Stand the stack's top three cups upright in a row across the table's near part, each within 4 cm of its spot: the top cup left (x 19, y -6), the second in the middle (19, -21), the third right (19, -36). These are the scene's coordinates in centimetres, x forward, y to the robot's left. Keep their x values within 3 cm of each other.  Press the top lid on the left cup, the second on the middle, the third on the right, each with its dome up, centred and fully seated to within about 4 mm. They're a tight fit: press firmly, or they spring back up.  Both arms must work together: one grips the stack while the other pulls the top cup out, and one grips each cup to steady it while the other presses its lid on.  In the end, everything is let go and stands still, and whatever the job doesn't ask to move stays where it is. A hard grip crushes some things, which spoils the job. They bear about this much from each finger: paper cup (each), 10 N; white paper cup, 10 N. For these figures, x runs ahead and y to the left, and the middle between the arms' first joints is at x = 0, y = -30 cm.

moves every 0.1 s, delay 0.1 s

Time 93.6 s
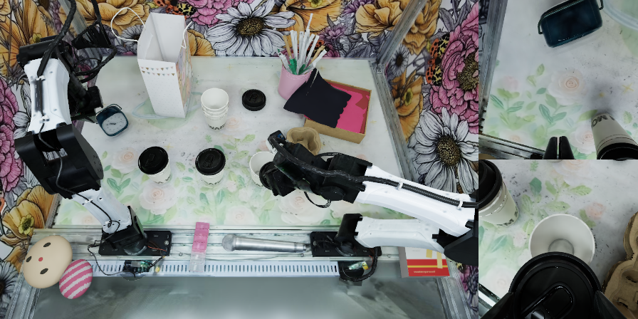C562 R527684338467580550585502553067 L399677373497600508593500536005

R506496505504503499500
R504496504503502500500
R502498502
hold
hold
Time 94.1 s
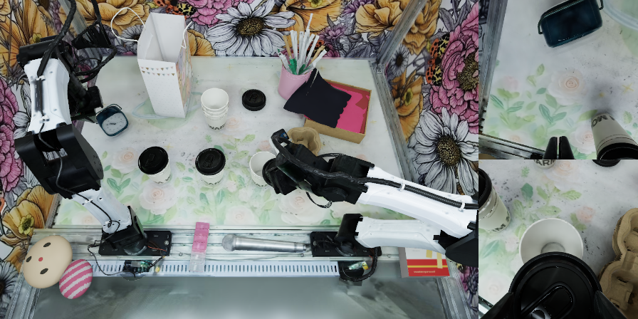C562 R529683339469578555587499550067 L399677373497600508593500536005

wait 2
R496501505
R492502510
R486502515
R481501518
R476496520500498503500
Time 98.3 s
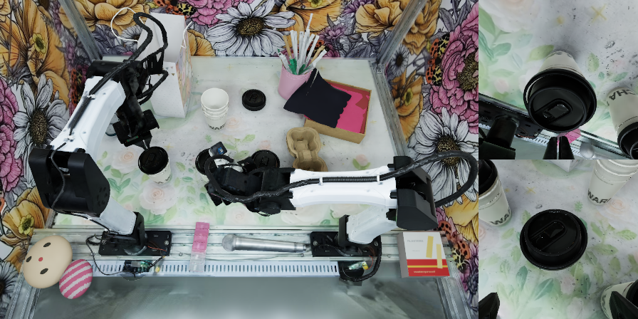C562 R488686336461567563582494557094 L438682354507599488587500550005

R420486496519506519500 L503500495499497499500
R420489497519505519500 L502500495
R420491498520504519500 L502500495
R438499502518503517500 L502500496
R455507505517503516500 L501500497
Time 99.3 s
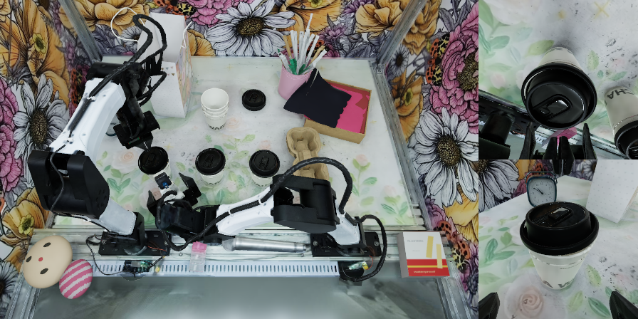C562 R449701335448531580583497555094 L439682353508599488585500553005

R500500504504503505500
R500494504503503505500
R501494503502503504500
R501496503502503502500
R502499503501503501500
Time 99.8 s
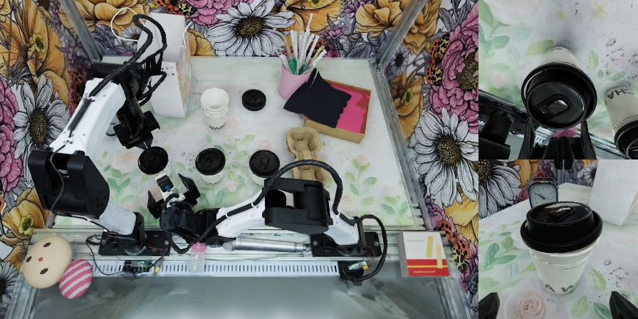C562 R448702335447525581583499555094 L439682353508599488585500553005

R502501502
R501501501
hold
hold
hold
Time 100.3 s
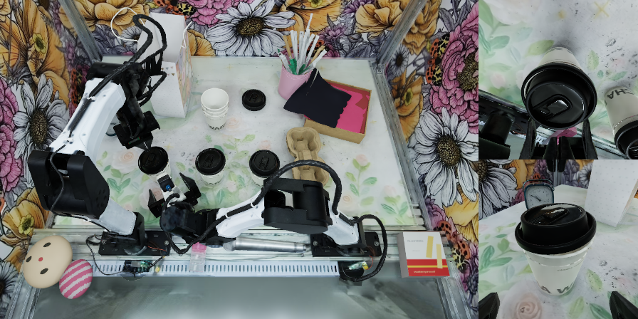C562 R449702336449524582585498553094 L439682353508599488585500553005

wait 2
R495503504502500501500 L500505499
R491506509504500502500 L500509498
R487508514505500504500 L501512499
R486507517506500504500 L501513503
R485500517506499505500 L501508506
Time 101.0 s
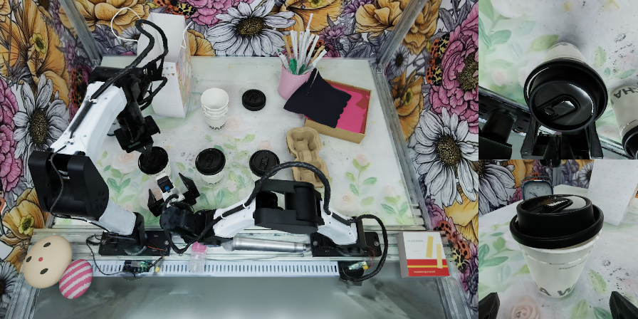C562 R447706339450522583585497552094 L438685350508598484585502553005

R484494515505498506500 L501504508503500500500
R484491513504497505500 L501501508503500500500
R484491512503497504500 L501501507503500500500
R485494511502497503500 L501500507
R486496510501496502500 L500500507
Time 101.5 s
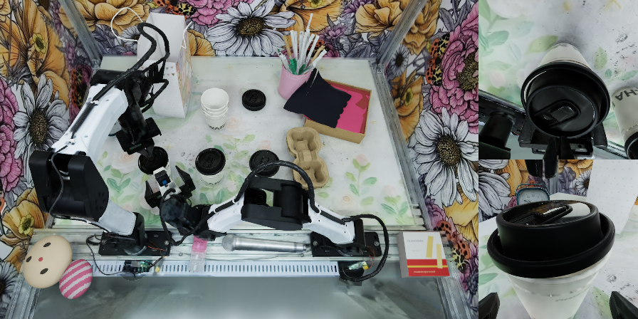C562 R443707346450516585586498551094 L439686350508599485585501552005

R488498510501496501500 L500500505
R488498510501496500500 L500500504
R488497509501496500500 L500500503
R488497507500496500500
R491498503500496500500
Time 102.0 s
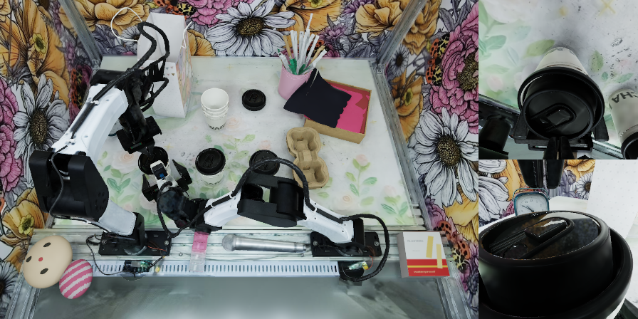C562 R440707351450514585586499551094 L439686352508599487585500552005

R493499500500497500500
R494502499500497499500
R494502498500497499500
R495501498500497499500
R495500498500497499500
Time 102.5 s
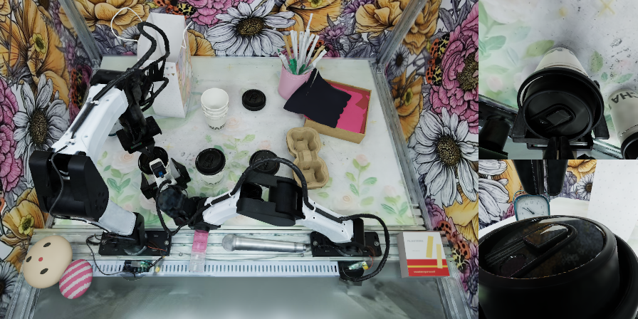C562 R439707352450514585586499551094 L439686352508599487585500552005

R496499498
R497499499
hold
hold
hold
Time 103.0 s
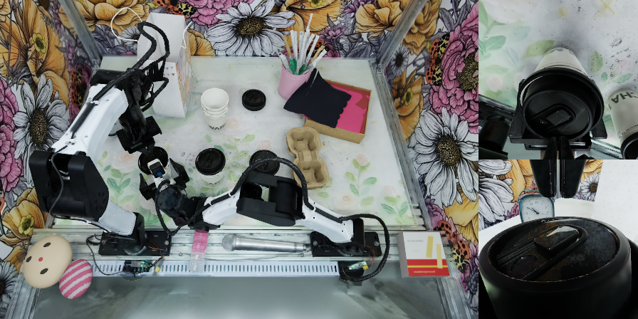C562 R438707351447514584585499553094 L439686352508599487585500553005

hold
hold
hold
hold
R500499501500500500495
R500499501500500500495
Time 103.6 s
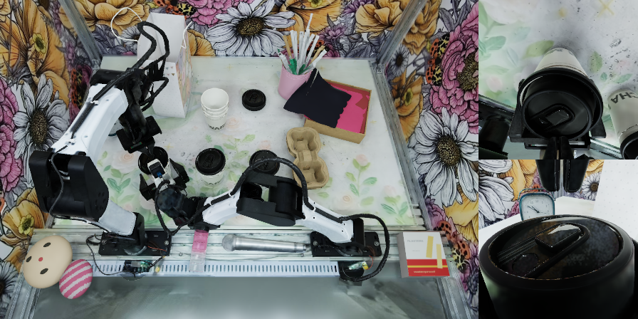C562 R438707351447515584585499553093 L439686352508599487585500553005

R500499500500500500495
R500499500500500500495
R500499500500500500495
R500499500500500500495
R500499499500500501495
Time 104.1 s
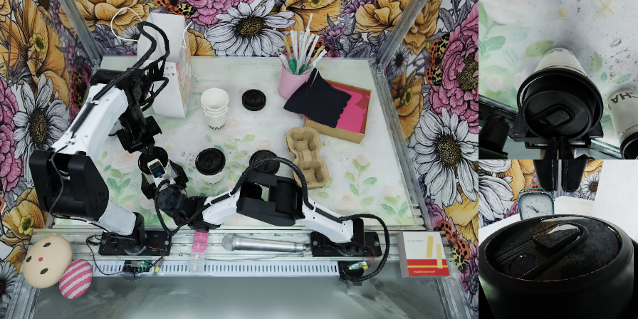C562 R438707351448515584585498553084 L439686352508599487585500553005

R500499500500500501495
R500499500500500501495
hold
hold
hold
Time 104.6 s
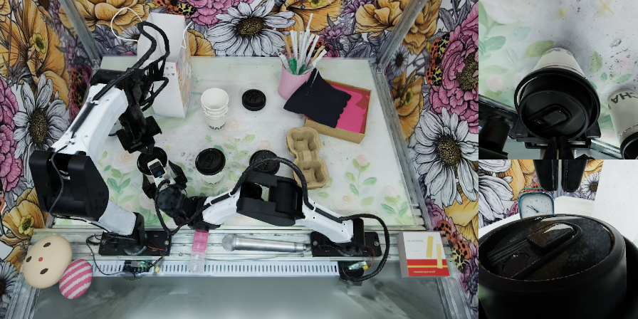C562 R438707351448515584585498553078 L439686352508599487585500553005

hold
L505504500
L509509501
L512513501
L513516501
L508521500
L504525500499499501500
L500526500497499502500
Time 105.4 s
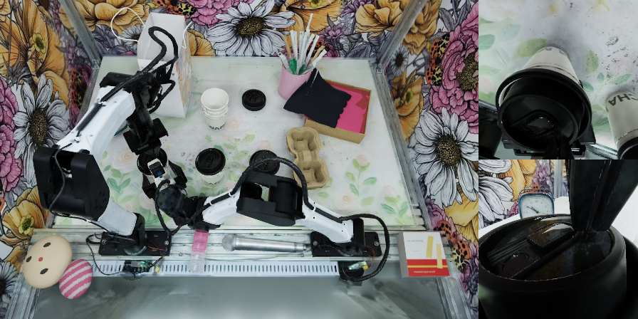C562 R438707351448515584585499553078 L442690352507599487585501552005

L499525500497500503500
L498525499496501503500
L496529496494501504500
L496532496493501504500
L495534495493501505500
L495533496494501505500
L496531497495501504500
L496530497495501504500
L496530497495502504500
L496530497495502504500
L496530497495502504500
L496530497495502504500
L496530497495502504500
L496530497495502504500
L496530497495502504500
L498520498497501503500
L500510499499501501500
L502500499500501500500
L503490499501501499500
L503482500
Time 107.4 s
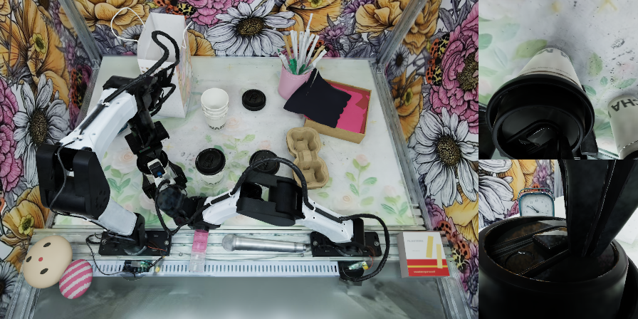C562 R438707351447515584585499553078 L442692352507599486585502553005

L503475500
R501503500 L502475497
R501504500500500497500 L501478493
R501505500500500497500 L500487491497501500500
R501505499500500497500 L500494492496501500500
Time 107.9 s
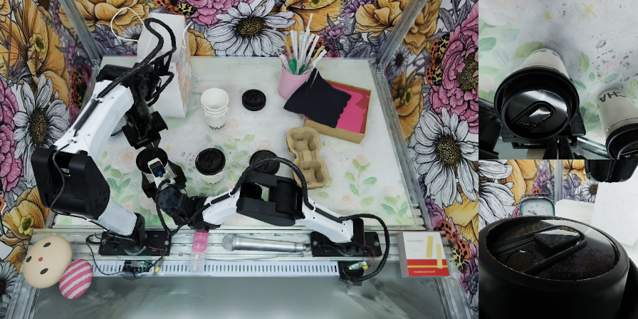C562 R438706351447513584585501553078 L443683354508599490585499553005

R501504500500500497500 L501499493497501500500
R501504500500500497500 L501500495
R501504500 L501500496
R501503499 L501500496
L501500497
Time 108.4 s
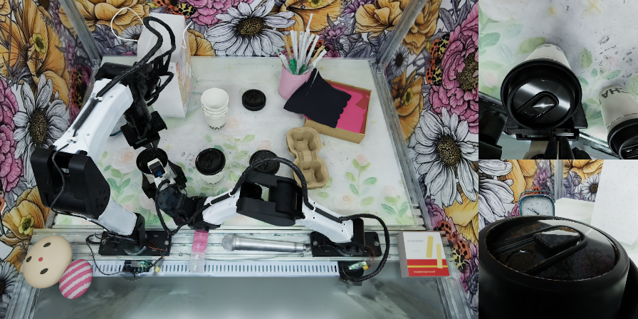C562 R438707351447514584585499553078 L443683353507599488585500553005

L501500497
hold
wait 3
L497505497
L495511495
L492516494
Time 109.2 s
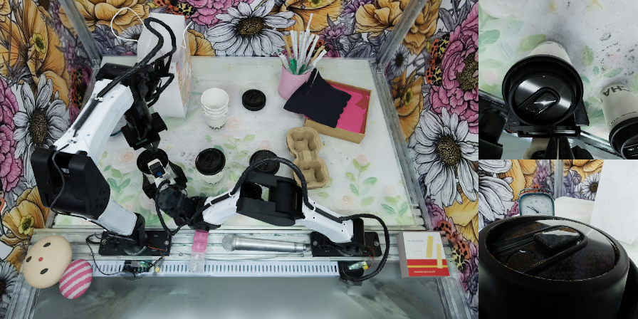C562 R438707351447514584585498553078 L443683352507599486585501552005

L491517498
L491516501503500500500
L491516503504499500500
L493518505503500500500
L494521506502500501500
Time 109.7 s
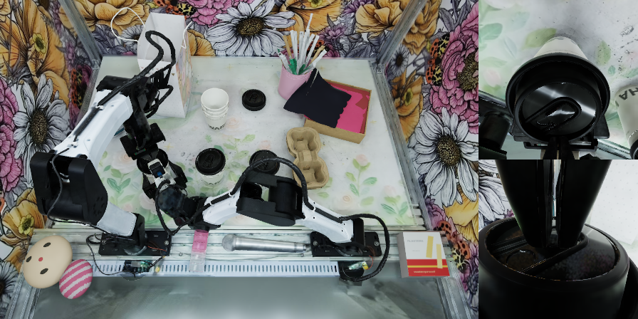C562 R438707351447514584585498553078 L441690348507598484586502552005

L494523507501500502500
L493525507499500503500
L492529504497500504500
L490535503495500505500
L490538503494500506500
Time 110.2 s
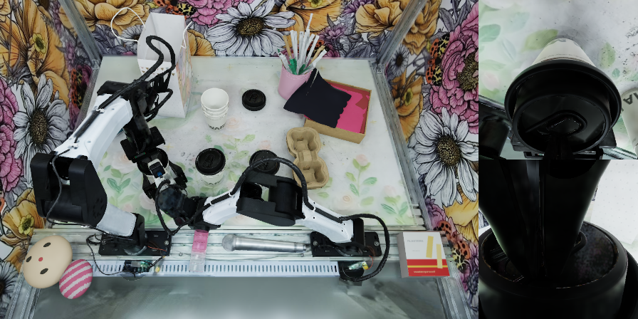C562 R438707351447515584585498553078 L440692347507598484586502552005

L489539504494500506500
L489537504495500506500
L489537504495500506500
L490536504495500506500
L490536504495500506500
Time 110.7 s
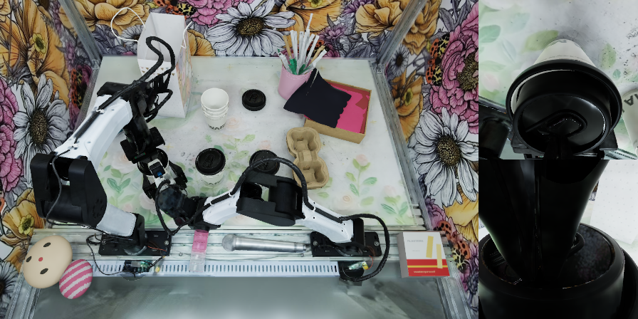C562 R438707351447515584585498553078 L440693347507599484586502552005

L490535504495500506500
L490536504495500506500
L490536504495500506500
L490535504495500506500
L490535504495500506500
L490535504495500506500
L492524505497500504500
L495512506500500502500
L497499507502499501500
L499488507503499499500
L499481507
L499474508
L498473505
L497476501
L497486499
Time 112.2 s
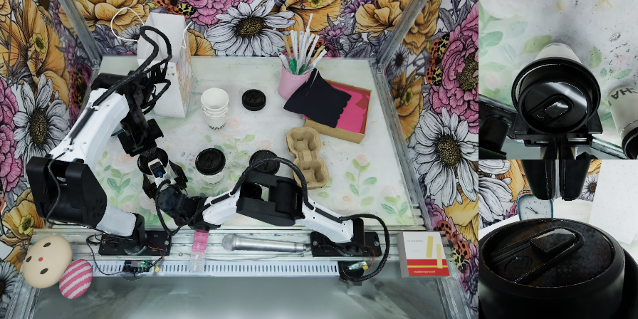C562 R439707352448514584585499553078 L440684350508599489586499552005

L497494499
L497499499
L497500501
L497500503
L498499504
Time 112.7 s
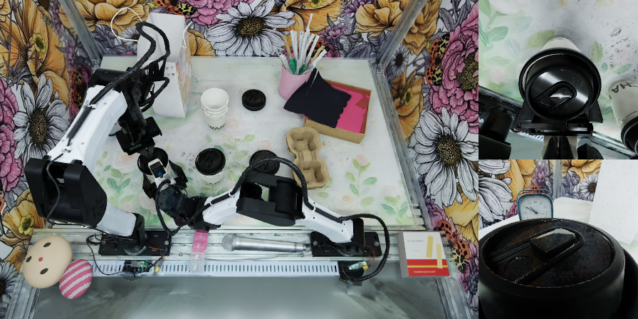C562 R439707352448514584585499553078 L440683349508599487586500552005

L499499503
L499499502
hold
hold
hold
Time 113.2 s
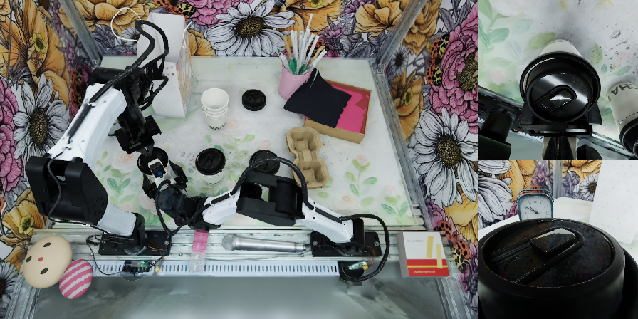C562 R439707351448514584585499553078 L440683349508599487585500552005

hold
R499500500500500500517
R499500500500500500517
R499500500500500500510
hold
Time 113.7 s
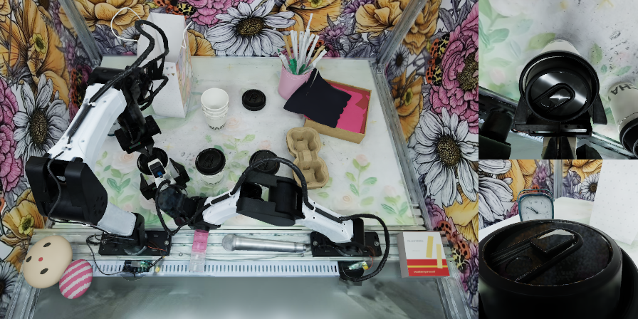C562 R439707351448514584585499553094 L440682350508599487585500552005

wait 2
R505497491498500499500
R511495482496500498500
R519491474495500496500
R523484465493501497500
R523481466494502498500
R523484471494503499500
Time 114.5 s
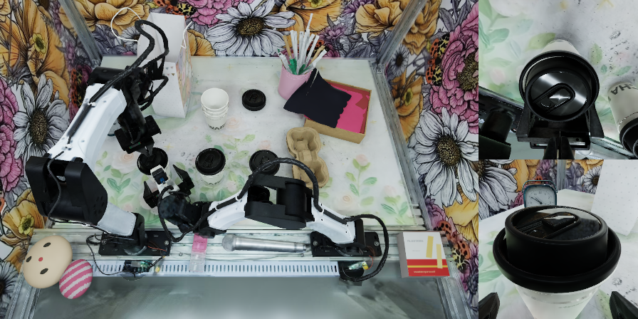C562 R443704341446521581583498556094 L440682350508599487585500552005

R519494485496504498500
R515502496497505497500
R511504502499504498500
R510503503499504498500
R509500503500503499500
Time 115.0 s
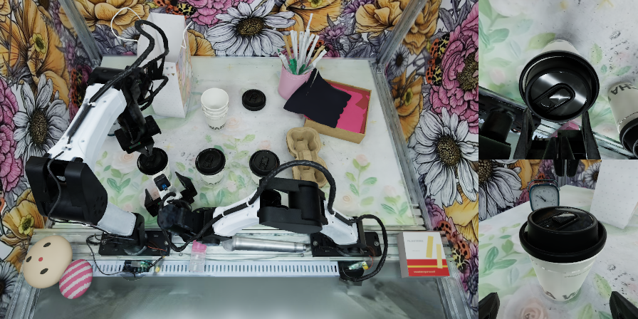C562 R446702337447524581583498555094 L440682350508599487585500552005

R508500503500503500500
R507498502
R504495502
R502494501
R500496501
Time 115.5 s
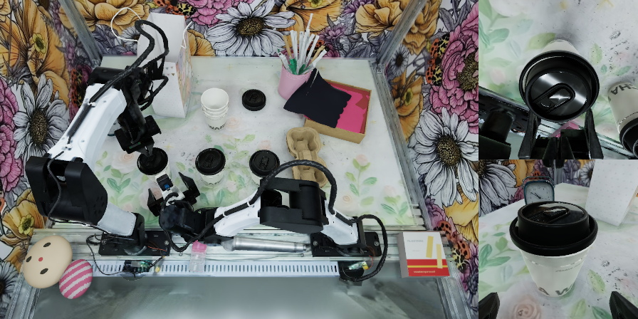C562 R448703338449525582585498553094 L440682350508599487585500552005

hold
R500502500
R500502499
R499502499
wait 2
R510500493499501499500 L512499501499500500500
R521498486 L523498501498501499500
R537495476497501498500 L543497502496501498500
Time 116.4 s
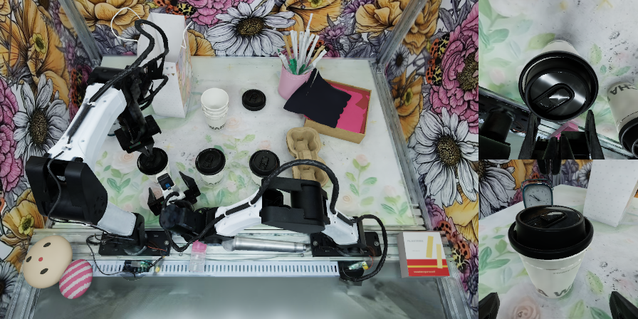C562 R449703337450525583585498553094 L441682350508599488585500552005

R544488468497502499500 L558496501494501497500
R549487472496502500500 L565497501493500497500
R553491479497503500500 L566499500492498497500
R554501497498504499500 L562502499492496497500
R552507509499505498500 L560503498492496497500
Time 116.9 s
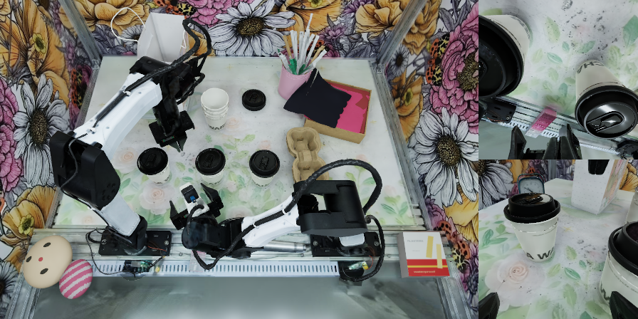C562 R468698327450529581585499553094 L464681352510598482589499545005

R547509519500504499500 L549503497493496498500
R543508522500503500500 L540503497494497498500
R536503524500503503500 L522502496495497499500
R527500520500501504500 L511502495496497500500
R511497510500499504500 L504501495497497501500
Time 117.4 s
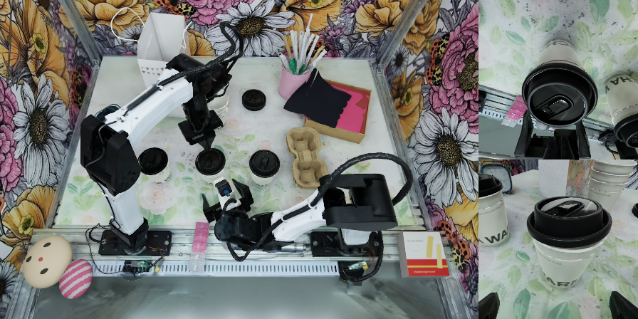C562 R489703333456530585588496547094 L480682353513596477589499546005

R501497504500497503500 L503501495498498501500
R494497500500497502500 L503501495
R495498499 L503501495
R496499500 L502501495
R497500500 L501501497
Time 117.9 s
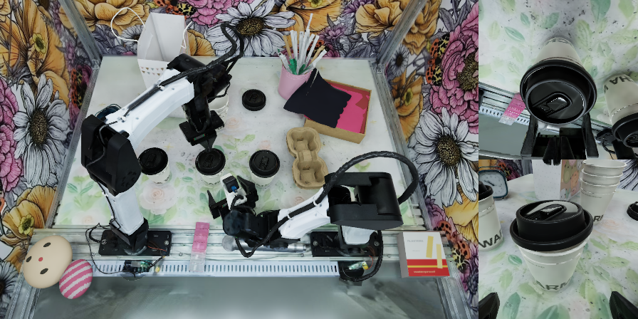C562 R491702335455529585588498547094 L481682353513596477588500548005

R497500500 L500502498
hold
hold
hold
hold
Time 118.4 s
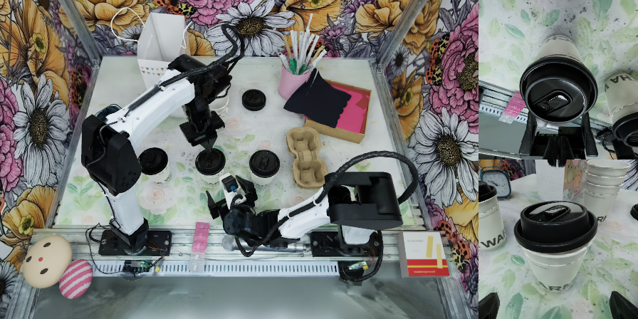C562 R490702335454529584587499549094 L481682352513596476587500548005

hold
hold
hold
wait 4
R497504505502500501500 L501504500
R493508510503500502500 L501509499
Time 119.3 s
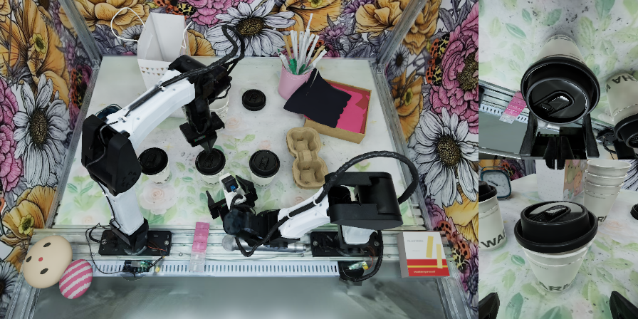C562 R490702335454529584587499549094 L481682352513596475588501548005

R490512515505500503500 L502512498
R487513516506499503500 L503511500
R486506515506499504500 L504505502503500498500
R485500514505498505500 L504499504503499497500
R483494513504498506500 L503496504503499497500
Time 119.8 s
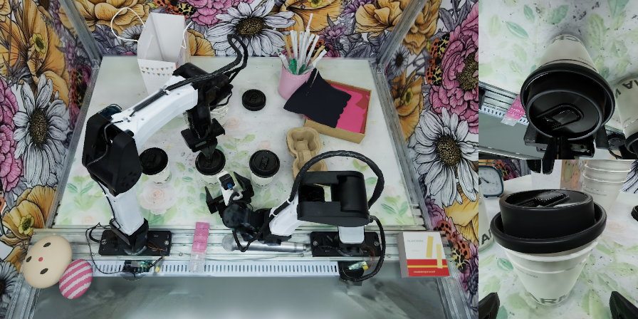C562 R488708342455525586588496547094 L480687350511596473588504548005

R483493512503498505500 L502496503503499498500
R485496511502498504500 L502496503503499498500
R487499510501498502500 L501496503503499498500
R488501511 L501495502
R488501511 L500495501
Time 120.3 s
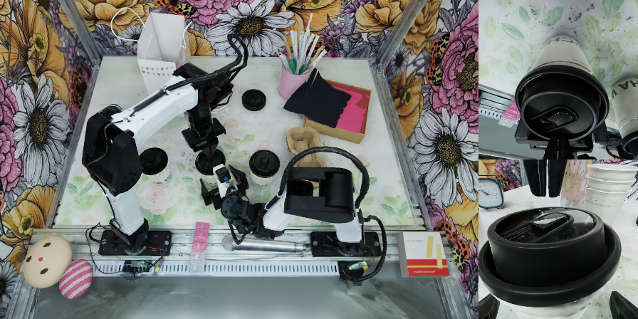C562 R484707347454520587588499547094 L481687351512596474588502548005

R489501510 L500495500
R490502508 L500497500
R492502504
R493502501
R495502499
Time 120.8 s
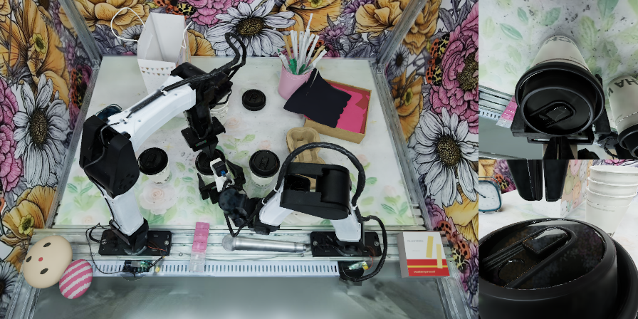C562 R482707351454520586588499547094 L481686351513596476587500548005

R495502499
R496502499
R496502500
R496502500
R497501500
hold
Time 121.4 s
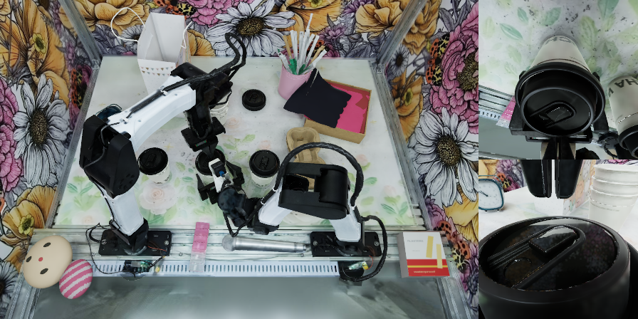C562 R481707351453520586588499548094 L481686351513596476587500548005

hold
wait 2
R500500500500500500495
R500500500500500500495
R500500500500500500495
R500500500500500500495
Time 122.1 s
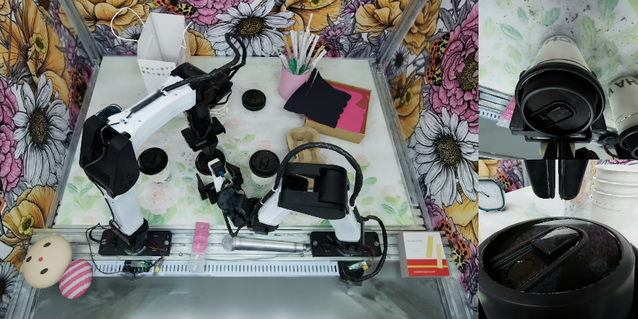C562 R481707351453520586587499549089 L481686351513596476587500548005

R500500500500500500495
R500500500500500500495
R500500500500500500495
R500500500500500500495
R500500500500500500495
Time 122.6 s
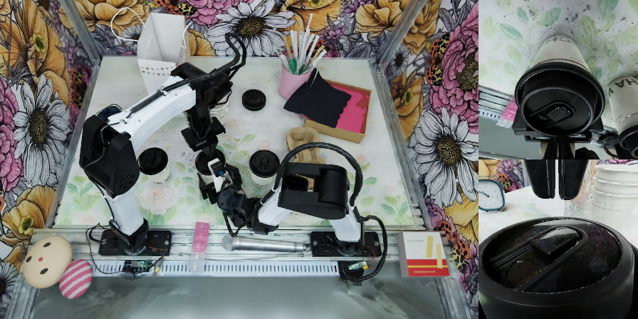C562 R481707351453520586587499549080 L481686351513596476587500548005

R501500500500500500495
hold
hold
hold
R500500500500500500508 L502505500
L504509500
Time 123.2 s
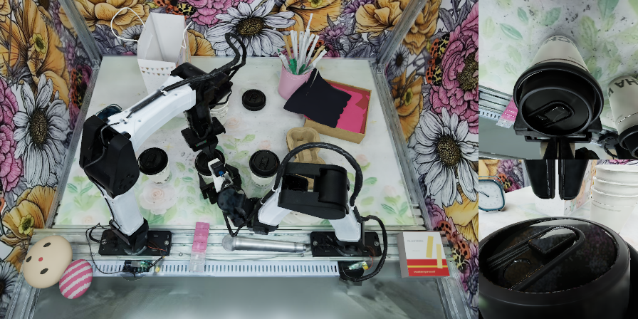C562 R481707351453520586587499549078 L481686351513596476587500548005

L506512500
L508513501
L505519503500500502500
L501526504499500503500
L496534506499501507500
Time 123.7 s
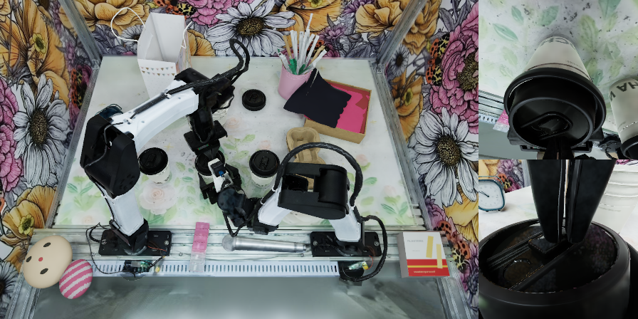C562 R481707351453520586587499549078 L482691350513596475588501548005

L491538508499501510500
L487545508499502514500
L482554508498502517500
L481557510498503519500
L478561510499503520500
L478559510499503520500
L478558510499503520500
L478558510499503520500
L479558510499503519500
L478558510499503520500
L479558510499503519500
L478558510499503519500
L478558510499503520500
L479558510499503520500
L478558510499503520500
L485540508500502514500
L491522506500501508500
L498503504501501503500
L504487501500500498500
L503480501
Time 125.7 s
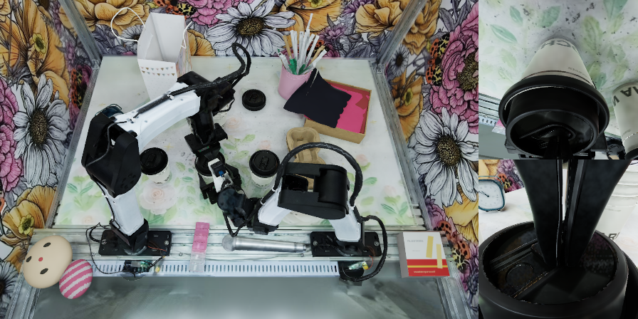C562 R481707351453520586587499549078 L482692350512596475588501548005

L504473502
L501471501
L499475497
L497486495497500502500
L497493495497500503500
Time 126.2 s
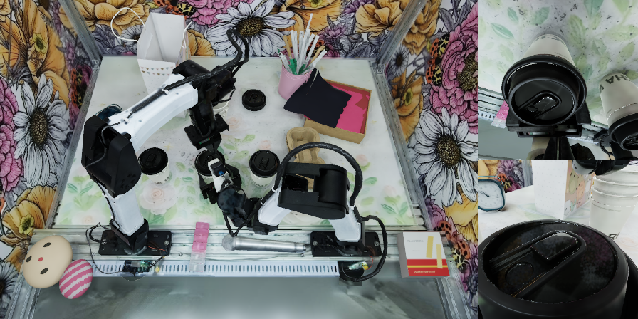C562 R481707351453520586587499549078 L484683352515596478588497548005

L498498496497500502500
L499499498498500502500
hold
hold
hold
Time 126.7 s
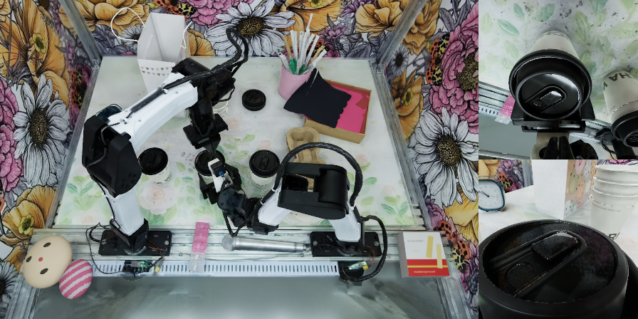C562 R481707351453520586587499549078 L483683351514596476588500548005

hold
hold
hold
hold
hold
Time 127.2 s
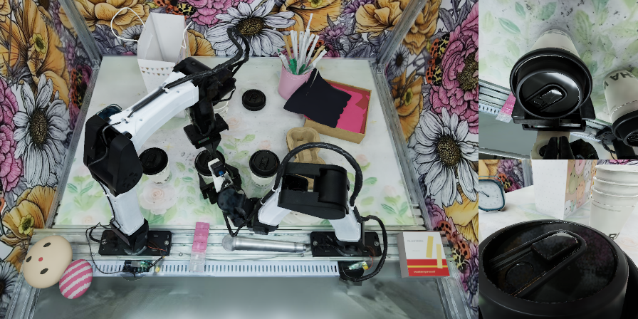C562 R481707351453520586587499549078 L483682351513596475588501548005

R500500500500500500517
R500500500500500500517
R500500500500500500510
hold
hold
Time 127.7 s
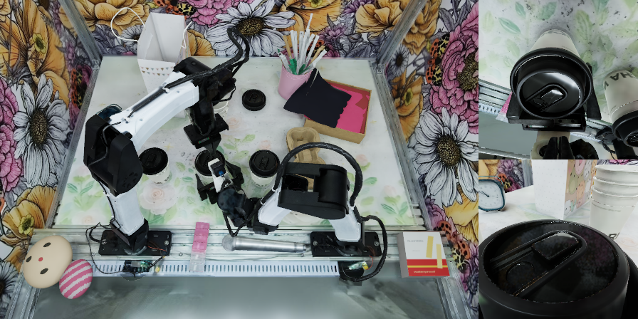C562 R481707351453520586587499549094 L483683351513596475588501548005

hold
R506498491499500499500
R511495482497500498500
R518492471495500497500
R522487464494501497500
R523489466494502497500
R525496472494503495500
R522505485496504493500
